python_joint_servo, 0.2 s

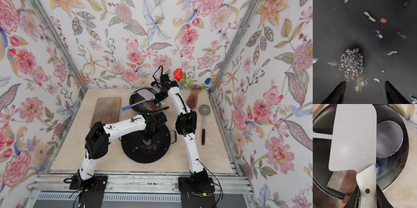R joints 18 147 152 -68 -16 -22, 543 -79 129, 33 39 -86, 70 -71 -5, 25. L joints -56 121 103 -68 -6 -96, 257 -34 82, 14 1 -99, 65 -76 8, 60. Camera -124 -72 875, 64 0 -77, 1 -100 1
right.servo_j([0.319, 2.565, 2.645, -1.189, -0.271, -0.388])
right.gripper.move(0.025)
left.servo_j([-0.972, 2.107, 1.796, -1.188, -0.112, -1.675])
left.gripper.move(0.060)

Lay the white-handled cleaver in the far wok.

right.servo_j([0.320, 2.588, 2.667, -1.209, -0.262, -0.381])
right.gripper.move(0.000)
left.servo_j([-0.972, 2.101, 1.789, -1.265, -0.124, -1.685])
